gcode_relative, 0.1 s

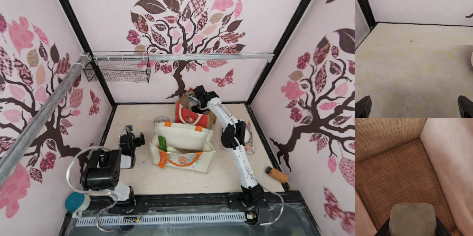R 542 -95 123, 37 11 -92, 50 -86 10, 43. L 382 330 96, 93 10 -36, 10 -99 -1, 96. Camera -131 68 878, 64 -2 -77, -3 -100 1

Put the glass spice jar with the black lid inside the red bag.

T1 G91 G1 X-0.7 Y-1.5 Z-7.7 A-1.1 B0.6 C0.1 S37.2
